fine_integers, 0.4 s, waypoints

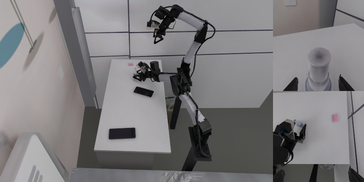R 272 -357 314, 49 0 -87, 0 -100 0, 92. L 413 -250 54, 90 -33 -30, -34 -94 1, 57. Camera 370 914 1032, 2 -71 -71, -100 -3 0
27180,-35651,31369,-30358,27,-7929,9180,41304,-24965,5397,23395,-4057,17149,5657

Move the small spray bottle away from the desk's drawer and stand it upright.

27182,-35649,31375,-30357,27,-7932,9180,41263,-25028,5344,23390,-4108,17097,1620
